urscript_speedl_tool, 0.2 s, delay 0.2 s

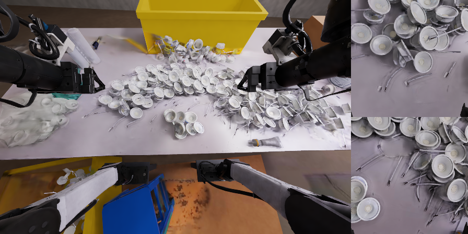R 264 248 227, -2 89 46, 100 0 6, 92. L -274 240 210, 0 88 48, 100 -1 1, 92. Camera 557, 1 91 41, 100 -1 0

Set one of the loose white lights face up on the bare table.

speedl(in_tool([0.000, 0.000, 0.000, 0.00, 0.00, 0.00]), a=5) # right
rq_move(0) # right
speedl(in_tool([-0.052, 0.113, 0.089, -0.18, -0.17, -0.33]), a=5) # left
rq_move(0) # left
